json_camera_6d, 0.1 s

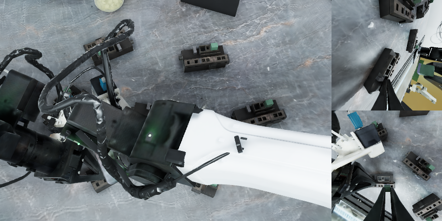R -71 62 631, -28 8 96, 87 -39 29, 13. L -119 109 670, 71 38 59, 67 -12 -74, 0. Camera 701, 1 -37 -93
{"right": {"position": [-0.071, 0.062, 0.631], "rotation": [-0.394, -0.918, -0.036, 0.874, -0.387, 0.293], "gripper": 0.013}, "left": {"position": [-0.119, 0.109, 0.670], "rotation": [0.214, -0.916, 0.339, 0.668, -0.117, -0.735], "gripper": 0.000}}

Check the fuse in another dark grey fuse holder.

{"right": {"position": [-0.080, 0.073, 0.644], "rotation": [-0.394, -0.919, -0.019, 0.859, -0.375, 0.348], "gripper": 0.005}, "left": {"position": [-0.138, 0.127, 0.684], "rotation": [0.205, -0.899, 0.387, 0.739, -0.117, -0.663], "gripper": 0.000}}
